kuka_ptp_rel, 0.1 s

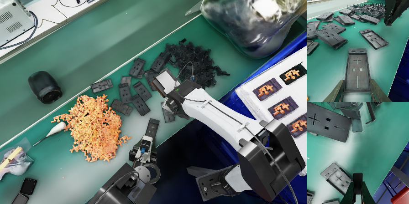R joints 21 101 64 -51 11 66, 302 -151 51, 11 -16 -98, -71 -70 4, 13. L joints -57 121 7 90 -21 -10, 225 -5 12, 77 -52 -38, -55 -83 1, 41. Camera 152 -2 779, 27 -8 -96, -31 -95 0

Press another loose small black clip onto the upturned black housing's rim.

R: PTP_REL {A1 0.41, A2 -0.40, A3 -0.48, A4 0.90, A5 -0.70, A6 -5.11}
R: GRIP(7.9)
L: GRIP(29.9)
